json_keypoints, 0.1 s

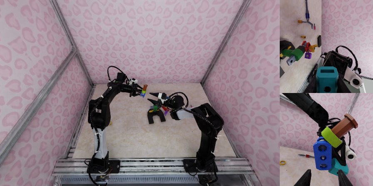R 381 -2 239, 27 94 20, 87 -33 37, 42. L 440 50 229, -2 -97 -26, 4 -26 96, 30. Camera -133 67 872, 66 0 -75, -1 -100 -1
{"right": {"points": [348.5, -115.3, 214.4, 354.5, 7.8, 227.5, 408.0, -12.7, 250.5]}, "left": {"points": [442.4, 165.9, 260.6, 441.5, 43.6, 253.4, 439.4, 56.6, 205.3]}}

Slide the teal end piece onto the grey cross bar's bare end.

{"right": {"points": [342.4, -126.9, 209.8, 347.3, -4.0, 223.2, 398.8, -23.5, 247.9]}, "left": {"points": [442.8, 165.3, 260.4, 440.5, 46.6, 239.8, 439.6, 51.7, 220.5]}}
